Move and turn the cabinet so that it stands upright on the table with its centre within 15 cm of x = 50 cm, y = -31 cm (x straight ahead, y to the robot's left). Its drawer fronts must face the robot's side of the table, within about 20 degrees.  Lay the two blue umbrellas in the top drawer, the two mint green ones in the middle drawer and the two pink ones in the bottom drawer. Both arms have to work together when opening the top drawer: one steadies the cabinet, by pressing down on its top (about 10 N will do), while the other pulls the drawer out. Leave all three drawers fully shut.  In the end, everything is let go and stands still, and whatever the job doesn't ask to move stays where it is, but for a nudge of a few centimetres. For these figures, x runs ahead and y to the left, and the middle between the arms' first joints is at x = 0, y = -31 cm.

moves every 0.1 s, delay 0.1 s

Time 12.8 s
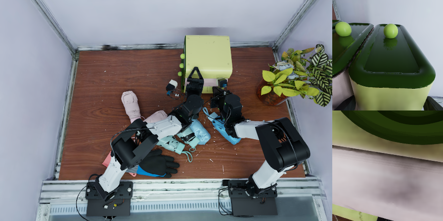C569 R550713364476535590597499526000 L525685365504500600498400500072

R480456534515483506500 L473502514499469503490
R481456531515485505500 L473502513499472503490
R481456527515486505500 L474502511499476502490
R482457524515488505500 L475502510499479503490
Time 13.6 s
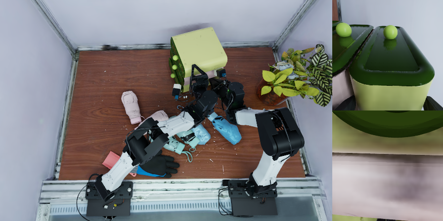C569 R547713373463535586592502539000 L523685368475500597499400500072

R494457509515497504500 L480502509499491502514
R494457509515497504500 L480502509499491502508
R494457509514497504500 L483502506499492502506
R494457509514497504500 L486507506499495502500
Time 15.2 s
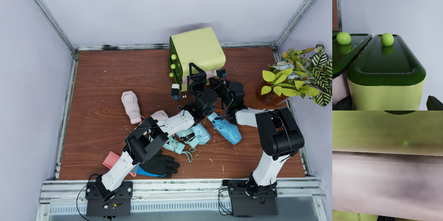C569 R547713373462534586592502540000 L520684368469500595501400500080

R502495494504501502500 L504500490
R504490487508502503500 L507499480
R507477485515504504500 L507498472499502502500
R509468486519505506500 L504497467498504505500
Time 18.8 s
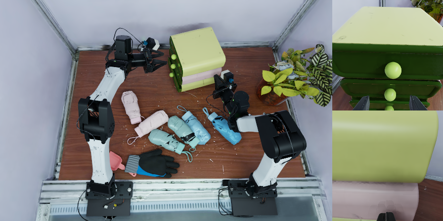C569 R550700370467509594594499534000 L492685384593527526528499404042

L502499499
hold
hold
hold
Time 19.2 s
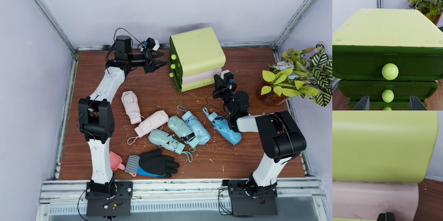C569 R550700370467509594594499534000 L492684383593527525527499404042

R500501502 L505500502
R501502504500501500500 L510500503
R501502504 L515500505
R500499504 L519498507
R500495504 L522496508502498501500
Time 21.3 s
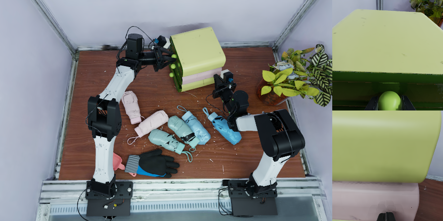C569 R550701371467510594594499533000 L503685386593527525527497404023

R501499506500498500500 L499497499502496500490
R503499509500496500500 L500497495502492500490
R503502511499494500500 L501497491501488501490
R505508515497491500500 L503497488501482502490
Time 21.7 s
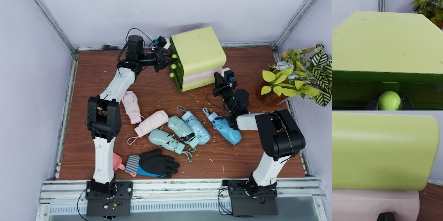C569 R552697374466506594594499534000 L504685385592526530532497405023

R504513518496488499500 L506497487501478502490
R501514522495485499500 L508497488501472502490
R499516525495484498500 L510497488501469502490
R494518527494483498500 L510497489500467502490
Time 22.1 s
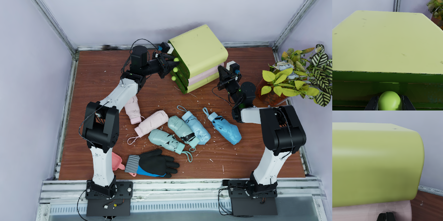C569 R555695381460504592592499540000 L506685381584526548550497414023

R490521527493483498500 L508497490500465501490
R484524526492482498500 L505497493500464502490
R478527525491481498500 L501497495500463502490
R473528525490480498500 L498497498500463502490
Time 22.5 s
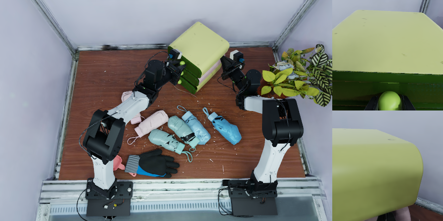C569 R558694393452501588588497548000 L513685377564527572575497434023

R467528523490480498500 L496497498500463502490
R461528521490480498500 L493498499500463502490
R459529519490480498500 L492497501500463503490
R457529515490481498500 L491497505500465503490
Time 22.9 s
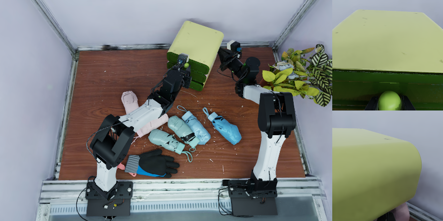C569 R553694406440502580580496560000 L517685374532527591594497467023

R456529511490482498500 L488497506500467503490
R457529505490484498500 L485497505500471503490
R458530501490485498500 L482497505499475504490
R463530496490487499500 L481497505499480504490
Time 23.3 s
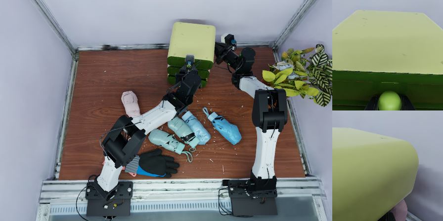C569 R546694413434503575575496566000 L519685375509527596600497492023

R468530493490489499500 L482497504499484504490
R473529491491490499500 L483497503499489504490
R476529490491491499500 L483497503500491504490
R484525490491491499500 L484497503500493504490
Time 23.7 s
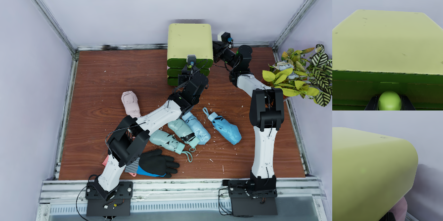C569 R544694414432503573573496568000 L519685374502527596600497499023

R492520491491492499500 L484497504500493504490
R496505489489492497500 L484497504500493504490
R501489488487493495500 L484497504500493504490
R501471485486494493500 L485497503500494504490
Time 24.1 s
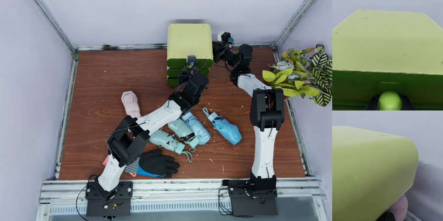C569 R544695413430508571571499570000 L519685374501528596600497500023

R500448482488496491500 L486497503500494504490
R497434480490497490500 L487497503500495504490
R495435478490497489500 L488498503500496504490
R484453477487498488500 L491498503501497503490
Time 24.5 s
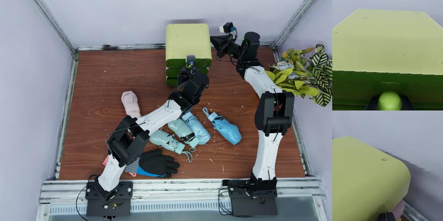C569 R544676410429518568569498572000 L518685374498528596600497503023

R472474474483498487500 L493498503501498503490
R454496470480498486500 L494498502501499503490
R443507467479498486500 L496498502
R453516471482498488500 L498498501
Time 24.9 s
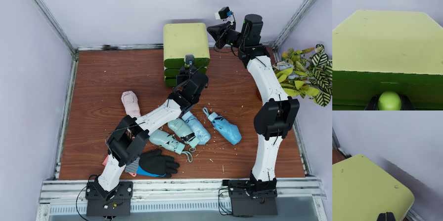C569 R532664404431532565568497573000 L516685375495528596600499505023

R468524477485499490500
R490536487487501493500
R502539494490502495500
R505536497492502496500
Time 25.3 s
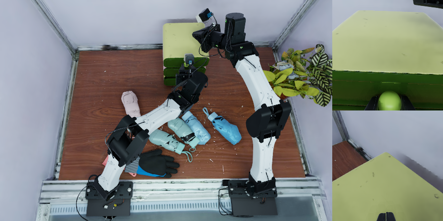C569 R523668399433542561567499574000 L515685375495527596600500505023

R503528497495500497500
R502516498
R501514498
R501514497
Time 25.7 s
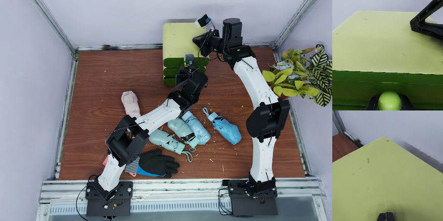C569 R523673399434544561567499574000 L515685375495527596600501505023

R502514495497499499500
R502514494496499498500
R503514493495499498500
R503514493494499498500
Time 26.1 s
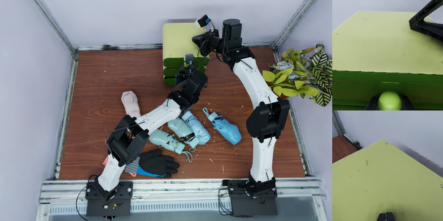C569 R523673400434542562567498574000 L515685375495527596600501505023

R503514493494499498500
R503514493495500498500
R503514493494500498500
R502514494494500499500
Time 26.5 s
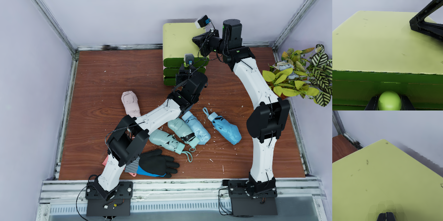C569 R523673399434543561567498574000 L515685375495527596600501505023

R501513496495500499500
R501512497496500499500
R501512497496500499500
R500511498496500499500
R500511498496500499500
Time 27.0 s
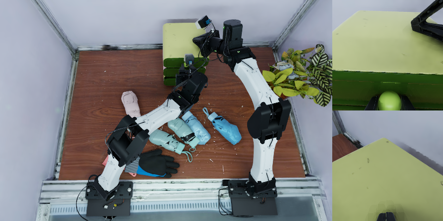C569 R523673399434543561567498574000 L515685375495527596600501505023

R500511498496500499500
R500511498496500499500
R500511498496500499500
R500510498496500499500
R500510498496500499500
R500510499496500499500
R500510499496500499500
R500510499497500499500
R500510500
R500510500
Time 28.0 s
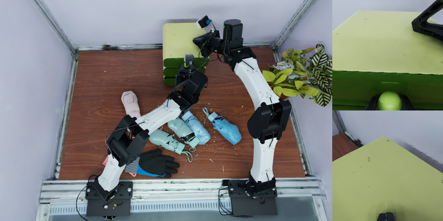C569 R524673398434544561567499574000 L515685375495527596600501505023

R500510500
R500509500
R500509500
R500509500
R500509500
R500509500
R500509500
R500517500 L500500500
R501526500 L500500501
R501525500
R501525500496501499500
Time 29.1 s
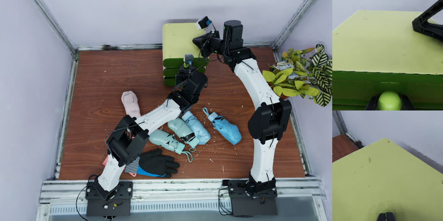C569 R523673398432541561566497575000 L515685375495527596600500506023

R501525500495501498500 L500500497
R502525501494502498500 L501500493
R502525501494502498500 L501500481
R503525501494502498500 L502499470
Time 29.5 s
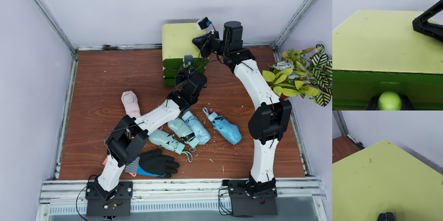C569 R523673398431540560565497576000 L514685374495528596600499505023

R504524501494502498500 L503499456
R504525501494502498500 L504499449
R504525501494502498500 L504498445
R504525501494503497500 L504498444
